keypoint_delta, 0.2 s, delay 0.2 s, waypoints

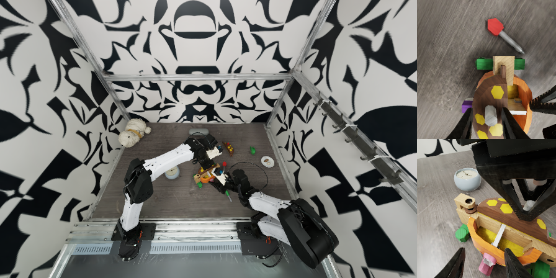R 29 720 290, -79 43 44, 49 0 87, 46. L 1 693 368, 24 96 15, 54 0 -84, 32. Camera 801, 0 78 63, 100 -1 0

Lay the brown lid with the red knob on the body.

R500498501499503495503502503 L493473494505500495501500503
